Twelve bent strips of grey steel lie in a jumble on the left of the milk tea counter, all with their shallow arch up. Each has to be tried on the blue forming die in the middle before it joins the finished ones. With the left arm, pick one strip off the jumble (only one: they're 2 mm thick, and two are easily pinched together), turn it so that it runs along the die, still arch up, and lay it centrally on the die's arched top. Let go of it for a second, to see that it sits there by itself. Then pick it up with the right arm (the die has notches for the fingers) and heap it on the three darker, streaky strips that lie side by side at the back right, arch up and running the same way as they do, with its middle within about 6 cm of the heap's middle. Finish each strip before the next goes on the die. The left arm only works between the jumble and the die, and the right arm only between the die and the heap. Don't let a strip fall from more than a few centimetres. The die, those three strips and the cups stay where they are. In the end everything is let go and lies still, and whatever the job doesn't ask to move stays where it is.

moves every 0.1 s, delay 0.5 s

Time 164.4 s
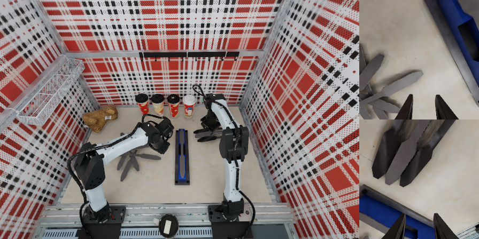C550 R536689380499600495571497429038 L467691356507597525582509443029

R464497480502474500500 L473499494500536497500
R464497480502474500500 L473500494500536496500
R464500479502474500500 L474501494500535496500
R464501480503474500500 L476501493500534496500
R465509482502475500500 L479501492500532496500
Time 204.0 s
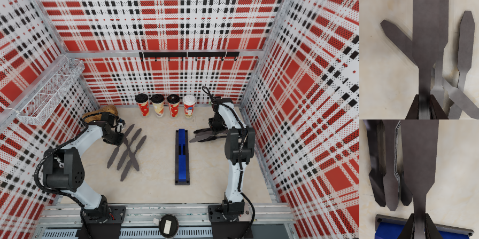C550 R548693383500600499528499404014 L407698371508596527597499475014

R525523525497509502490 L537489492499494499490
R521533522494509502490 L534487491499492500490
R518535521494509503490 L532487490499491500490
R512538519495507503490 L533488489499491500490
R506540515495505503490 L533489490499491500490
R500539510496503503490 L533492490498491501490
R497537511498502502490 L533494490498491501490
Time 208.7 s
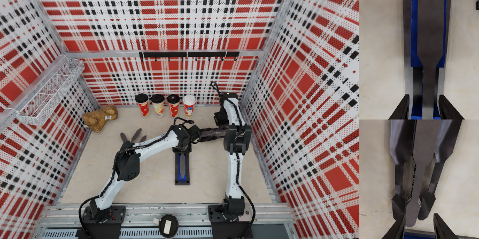C550 R556695396497600497533498406037 L498700360498596529600502500038

R468485483506476500500 L464476511501508493500
R467484484507476501500 L469483510501509493500
R467485484507476501500 L470487510501509493500
R467486483507476501500 L471488511501509492500
R468487482507476501500 L471487512501510491500
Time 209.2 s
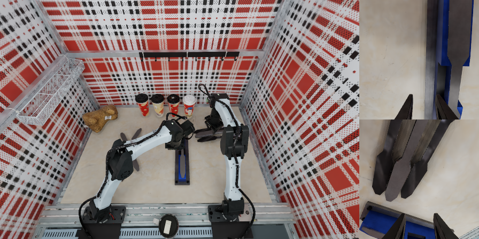C550 R542692384499600492559494420037 L484694362493596527600507499029

R468487482507475501500 L471486512502510491500
R468487482507475501500 L472486512503510491500
R467487483506476501500 L472487512503510492500
R467488482506476502500 L472488513503510492500
R468489482506476502500 L471489513503511492500
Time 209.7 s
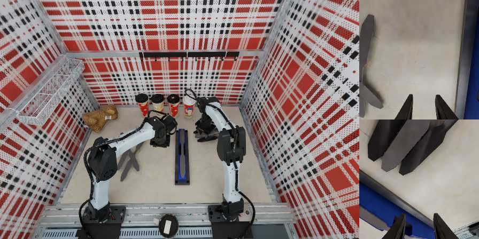C550 R528691376500600492580496440037 L465694365494597524600508495029

R468490481505476502500 L471490513503511492500
R469492483505477502500 L471490513503511492500
R469496484505477502500 L472490513504511493500
R474503486505480502500 L471492513504511493500
R478506490505483502500 L472492513504511493500
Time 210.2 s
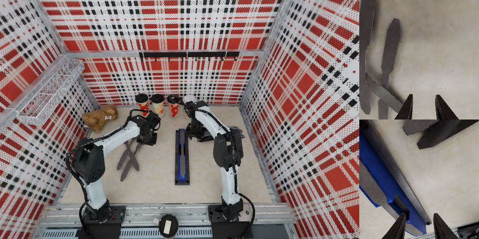C550 R515690367501600493594497466037 L447696368496597523599506490029

R484504495506487503500 L480491513505511493500
R487504501506491503500 L485490512505510493500
R489505503506494503500 L490490511505510493500
R491504503506495503500 L494489510506509493500
R493507502505496503500 L495489510506507494500
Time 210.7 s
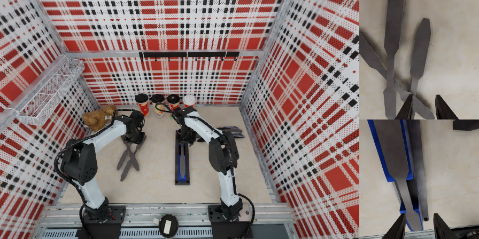C550 R504693360503600493600496492037 L430698371498598520599505485029

R494507503504497502500 L497489509506507494500
R495505504504498502500 L498488510506506494500
R495504504504498502500 L498488509506506494500
R496506502503498502500 L500489508505505494500
R496508502503498501500 L500489508505505494500
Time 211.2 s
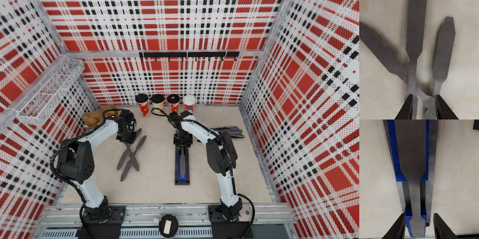C550 R501698359503600495600497498037 L421700373500598519598504480029

R496508502502498501500 L500489509505505494500
R496507502502498501500 L501490508505505494500
R497506501502498501500 L504490508505504494500
R497506500 L507490507505504494500
R497504500 L508489507505504494500
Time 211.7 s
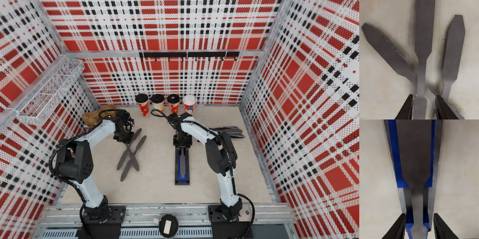C550 R500700360502600496600498498037 L417701374500598519597504478029

R497503500 L508490507505503494500
R497503500 L508490507505503494500
R498502500 L508490507505503494500
L506490506504503495500
L505491504504502496500
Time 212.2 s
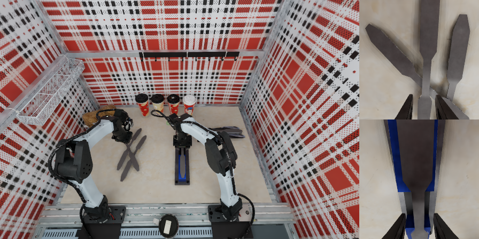C550 R500701360501600497600499498037 L415701374501598519597504476029

L503492503503501498500
L502495502
hold
hold
hold
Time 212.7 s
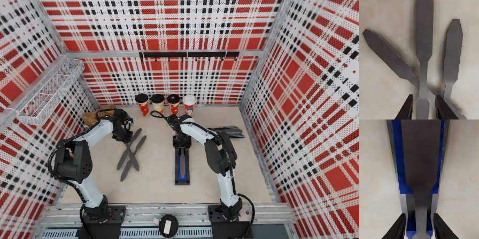C550 R499702360501600498600499500037 L417700375506597522597500474029

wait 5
R500499499500500500463 L499511502
R500499499500500500463 L499522504500499500500
R500499499500500500485 L499533506
R500499499500500500487 L500541506500499500500
R501486500500500500487 L500539508
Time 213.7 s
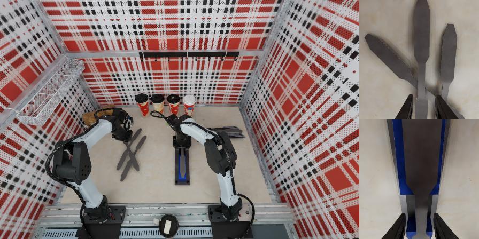C550 R499702360501600498600499500037 L417698376507597524597500474029

R501474500500500500487 L500533508
R509465504500506501490 L500521509
R517461508501513501490 L499513506
R528470511500520500490 L499509503
R536476513500526500490 L499509500
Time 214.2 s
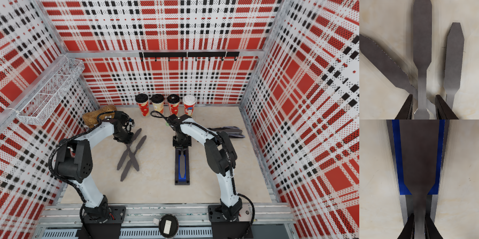C550 R499702360501600498600499500014 L417708377507597524597500474029

R540484515500530500490 L498509498
R538489516501530501490 L498510498
R536491516501530501490 L498509497
R536494515501530501490 L498507498
R536496515501530501490 L498503499
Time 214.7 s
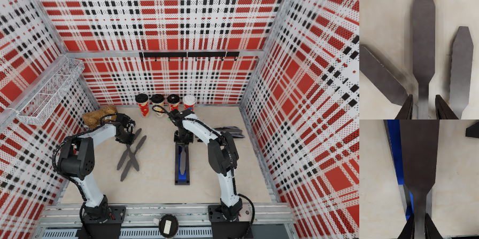C550 R504693363501600498599499487014 L418710379507596527597500474029

R536497515501530500490
R536497516501531501490 L499500500500499500472
R536497517501531501490 L500500500500499500472
R536498518501530501490 L500500500500500500488
R534499519501530501490 L500500500500500500488
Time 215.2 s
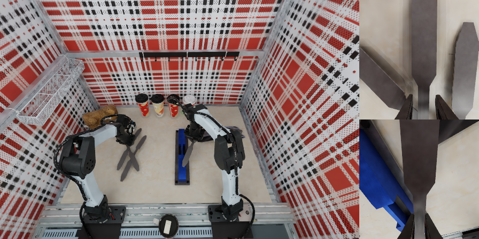C550 R519692369501600497588498453014 L418713379507597525597500474029

R530499518501527500490 L500489500500500500488
R527502517501525500490 L500477500
R523505514499522500490 L504467499500495500490
R520506512499519500490 L508460500502491500490
R515505510499514500490 L509462501504491500490
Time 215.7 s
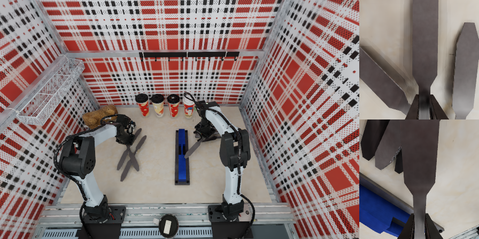C550 R532692374500600498569498427014 L417713379507597525597499474014

R513504508499512500490 L510465501505491500490
R513504509499511500490 L511468501505491500490
R514504510499511500490 L511471502505491500490
R514505509499511500490 L511472503505492500490
R514505507498511500490 L511473504506493500490
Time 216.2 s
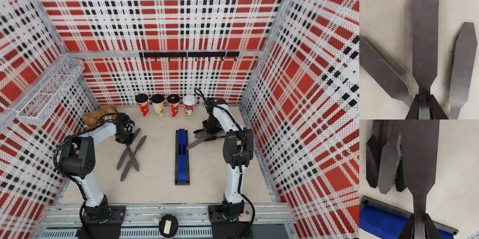C550 R541692379500600499547499412014 L418708378505597522598499481013

R513504507498510500490 L510473505506493500490
R513504507498510500490 L510474505506494500490
R513504507498510500490 L510474505507494500490
R510505505498508500490 L510474505507494500490
R508504503498506500490 L510474504507494500490
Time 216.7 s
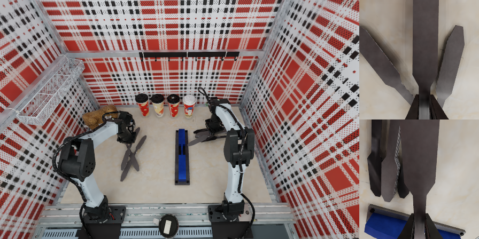C550 R544692381500600500538500407014 L421706376503598522600499491013

R506504502498505500490 L507475505506496500490
R505504502498504500490 L505476506506497500490
R505504502498504500490 L503476506506499500490
R505504502498503500490 L503477506506500500490
R505504502498503500490 L503478506506500500490
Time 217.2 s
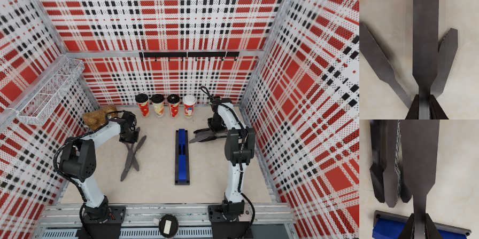C550 R547692382500600500531500405014 L424704375501597522600500498014

R503502501 L503478506506500500490
L503480506506500500490
L502487504504501500490
L500495501
hold
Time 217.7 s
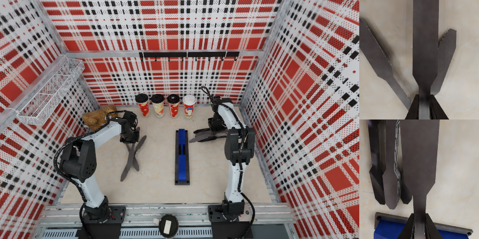C550 R548693383500600499529499404014 L425703375500597523600500501014

L500503499
L500502500
L500502500
L500502500
L500502500
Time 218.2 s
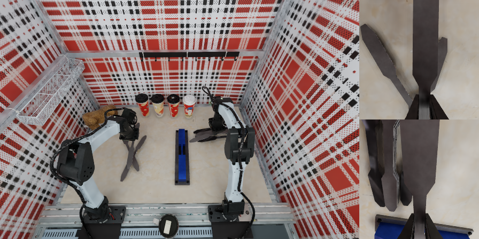C550 R548693383500600498527498404014 L426698377501596528600499501014

L500502500
L500502500
L500502500
L500502500
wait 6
R511503511500503501490 L514497498
R521506521500507501490 L528492495
R531509528500510501490 L540487493
R527509519499508501490 L532487495
R522512515498508501490 L527489494499496501490
R517515514498508501490 L525492492498494502490
R514522516498507501490 L529493491498494502490
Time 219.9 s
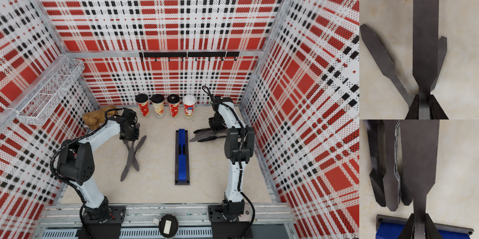C550 R550693386499600499526499403014 L429697376501596528600500498014

R510528515498506501490 L535493490498495502490
R508526510498505501490 L536493489498495501490
R506522509500503501490 L536494489498495502490
R503514509 L528497490498495502490
R502507508503502500490 L529498489498495502490
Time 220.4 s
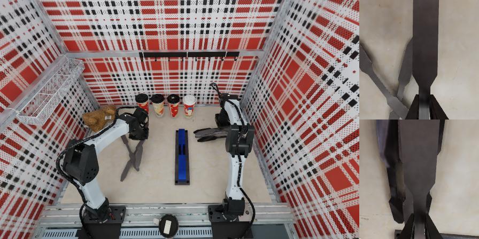C550 R560699396499600499515499401014 L444692375502596530600500496014

R502505505 L530500489498494502490
R502505502 L533499489499494503490
R502505501 L536500488499495503490
R502505500 L536500487498495503490
R502505500 L534500488498495503490
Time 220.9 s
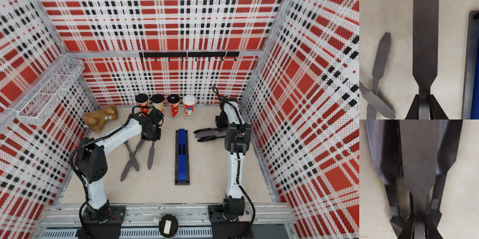C550 R561707398498600497512497401014 L461690371502596529600499495014

R502504500 L533502488499494503490
R502502500 L532504487499494504490
R501501500 L528506488498495504490
R500500499499500500521 L526512491498495504490
R500499499499500500521 L522517493498495504490
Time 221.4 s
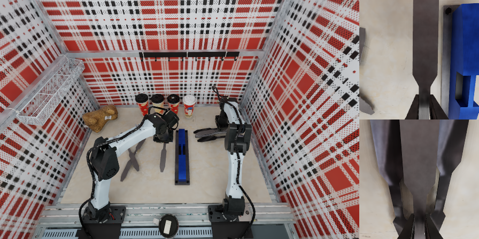C550 R561707399498600498511498401014 L479689368502596529600499495014

R500499499499500500517 L516524497499495505490
L511529499499496504490
L505528501499496504490
L502523504500496503490
L500515504501496502490
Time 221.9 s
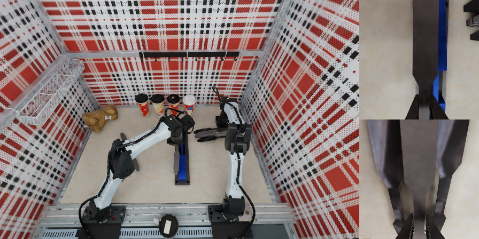C550 R562708399498600498511498401033 L495691365503596529600498496014

L499508503501497501490
L498504502501497501490
L496505500500497502490
L495505500500497503490
L495505499500498503490
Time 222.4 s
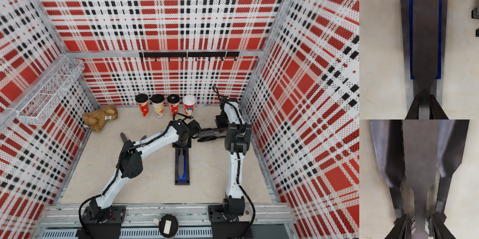C550 R562707399498600498511498401033 L499701365499596527600502497014

R500489501501499500505 L495505499500498503490
R500478501501499500505 L496504499
R497468499502493500500 L497504498
R495464494502488500500 L498504498
R487467485500482500500 L498502498499500501526
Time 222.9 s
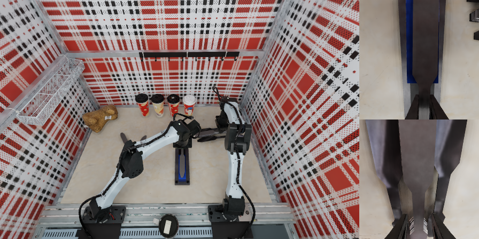C550 R562708399498600497511497401033 L500701366500596529600501499014

R480466482501478499500 L499499498499500501526
R473464480502475499500 L498486498499500500520
R465463478503473500500 L498472499
R462469476502473500500 L488465500500498500500
R463477475501474500500 L476466500499495501500
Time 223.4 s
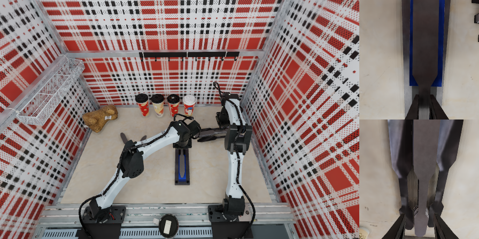C550 R562700399498600499517499401037 L499702366498596529600502500018

R465483475501474500500 L460478497497493503490
R465486476502474500500 L453476499498491501490
R464485479504474500500 L448475503500490499495
R464484482506475500500 L452476507503490497500
R464484484507475501500 L456482508504491497500
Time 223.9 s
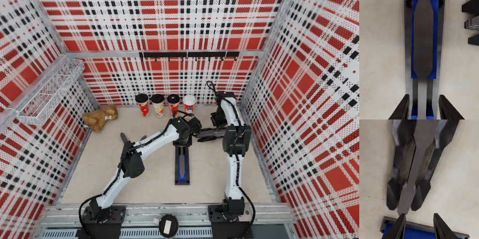C550 R551692391498600496544497410037 L498695366497596529600503501038

R465485483507475501500 L459488507504491497500
R466486483507475501500 L460491508504491496500
R466487482507475501500 L459491508504491496500
R465487482507475501500 L459489509504491496500
R465487482507475501500 L460489509504492497500
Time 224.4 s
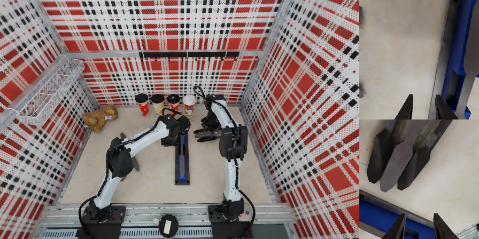C550 R537691381499600491568494427037 L478692364488596523599510512029

R466487483507475502500 L459490508504492497500
R466488482507475502500 L458492507504492498500
R467489482506475502500 L457493506504493498500
R466490481506475502500 L458493507504493498500
R466493483506476502500 L458495507503494498500
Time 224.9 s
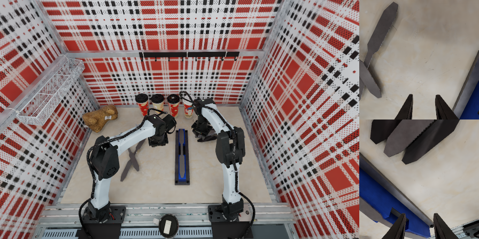C550 R523690372501600492586496450037 L460694365484596521596511524029

R468496483506477502500 L458496507503494499500
R473500487506479502500 L459497506503495499500
R477502491506481502500 L461497505503495499500
R482504496506486503500 L467496505504496499500
R485505499507490503500 L472496505504497499500
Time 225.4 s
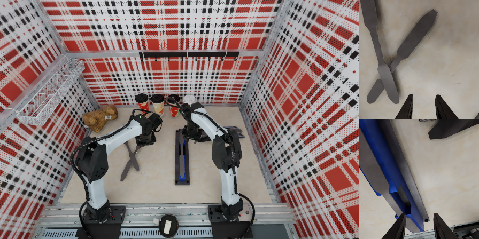C550 R510690364502600493597497477037 L442695366480596519592512537029

R489506501506493503500 L477495505504499499500
R490506502506495502500 L480495505504499499500
R491505504506496503500 L482495505504499499500
R492506503505496502500 L484494505503499499500
R493506503504497502500 L486494504503500499500
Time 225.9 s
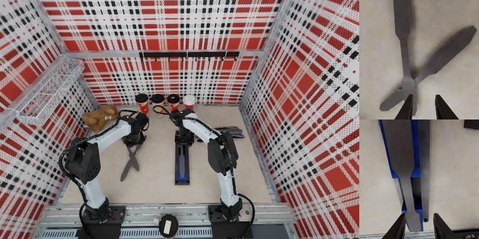C550 R502694359502600493600497495037 L428698366477596516588513546029

R493505503504497502500 L488494503503500499500
R494507502504497501500 L488494502503500499500
R495508501503497501500 L489493503503500499500
R494509501503497501500 L488493503504500499500
R494507501503497501500 L490492503504500499500
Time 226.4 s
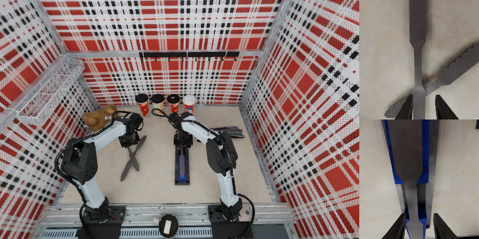C550 R501698359502600495600498498037 L421699367476596515586514549029

R495506501503497501500 L493492502503500498500
R495504500502497500500 L496491503503501498500
R495503500502497500500 L497491503503501498500
R495502500502497500500 L498491503503501498500
R496502500502497500500 L498491503503501498500
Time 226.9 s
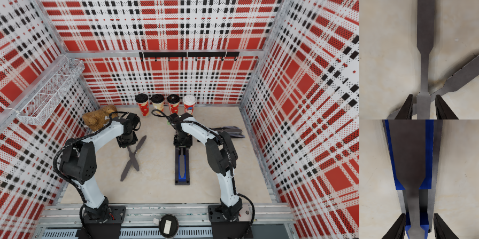C550 R500700360501600496600499498037 L417701367475596515585514551029

R497502500502497500500 L499492502503501498500
R498502500 L500495501
hold
L501502499
L501503499
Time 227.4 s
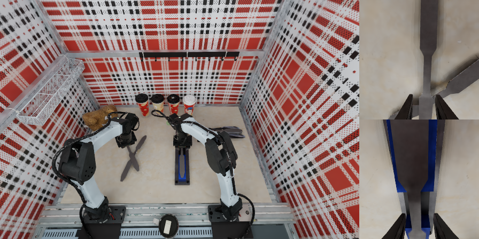C550 R499701360501600497600499499037 L416700368475596516585513551029

L501502499
L501502500
R500498499
R500498499
hold
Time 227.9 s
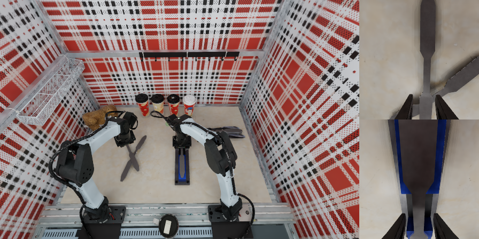C550 R499702360501600499600499501037 L415698368476595518585512551029

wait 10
R501498500500500501463 L499512500
R501498500500500501463 L499522500
R501499500500500500485 L498532501
R500499501500500500487 L499535504501499499500
R501486501500500500487 L500529507
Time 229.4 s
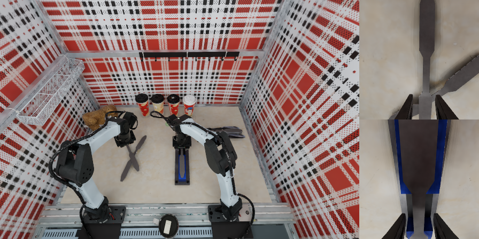C550 R499702360501600498600499501037 L416698368477596518585511551029

R502474501500500500487 L502524509503500498500
R510466505500507501490 L503513509503500498500
R517463510501514501490 L503506507503501499500
R527472512500521500490 L503507506
R534481514499526500490 L502507506
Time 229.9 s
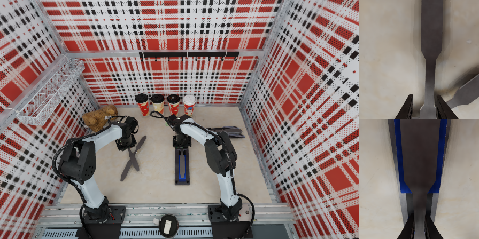C550 R499702360501600498600499501014 L414710367476596515585513551029

R537490515499528500490 L502507506
R535494515500529500490 L502506506
R533496516501529501490 L502506506
R533497515501529501490 L503507506
R534500515501529501490 L502506506
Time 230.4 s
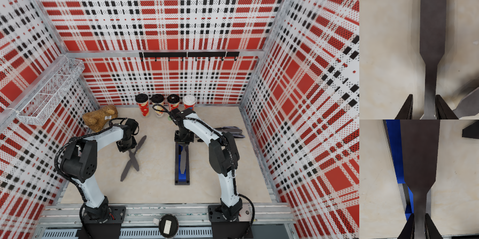C550 R505692363501600498599499486014 L414711367476596516585513551029

R534501516501530500490 L503506506
R533502517501530501490 L502506506502500499472
R533502518501530501490 L502506506502500499472
R533502519501529501490 L500506503501500500490
R532503520501529501490 L499506499
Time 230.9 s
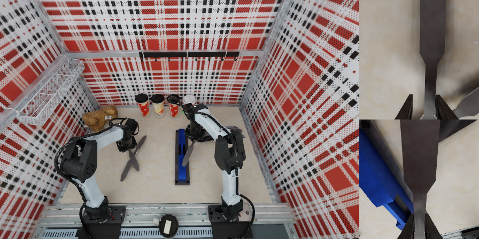C550 R519691369501600498588498453014 L414711367476596516585513551029

R528504521501527501490 L499494498
R524506520501525500490 L500482498
R520509516499521500490 L503474499500508499500
R518511514499518500490 L507467500502515497500
R516510513499516500490 L510467501503520496500
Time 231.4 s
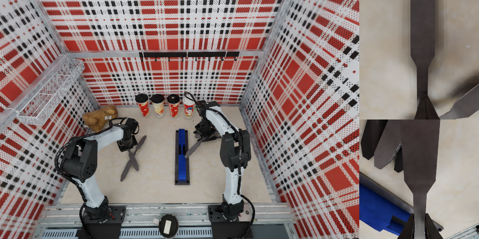C550 R533691374500600498566498425014 L415711369478596518585510551000

R515509512499514500490 L513468501504522495500
R512508512499512500490 L513476501503521496500
R511509511499511500490 L514481500503520496500
R511509510498510500490 L513485500502517496500
R511509509498509500490 L513487499503516496500
